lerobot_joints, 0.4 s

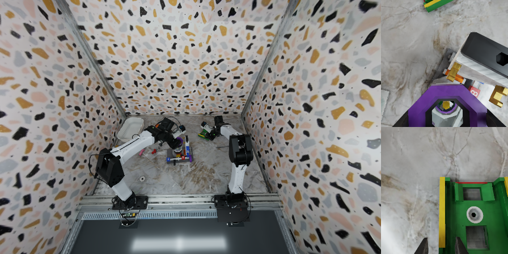R joints 6 116 82 -34 -23 -41, 453 -198 68, 33 42 -85, 78 -62 0, 29. L joints -35 100 85 -46 11 17, 331 27 174, 29 -44 -85, -83 -56 1, 71. Camera -138 -48 898, 64 -2 -77, -1 -100 1
{"right_j1.pos": 5.7, "right_j2.pos": 116.0, "right_j3.pos": 82.3, "right_j4.pos": -33.7, "right_j5.pos": -22.7, "right_j6.pos": -41.4, "right_grip.pos": 31, "left_j1.pos": -35.4, "left_j2.pos": 99.9, "left_j3.pos": 84.6, "left_j4.pos": -45.5, "left_j5.pos": 10.7, "left_j6.pos": 17.0, "left_grip.pos": 76}

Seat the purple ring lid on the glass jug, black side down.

{"right_j1.pos": 5.7, "right_j2.pos": 116.0, "right_j3.pos": 82.3, "right_j4.pos": -33.7, "right_j5.pos": -22.7, "right_j6.pos": -41.4, "right_grip.pos": 32, "left_j1.pos": -35.2, "left_j2.pos": 101.1, "left_j3.pos": 82.4, "left_j4.pos": -47.9, "left_j5.pos": 9.5, "left_j6.pos": 17.4, "left_grip.pos": 32}
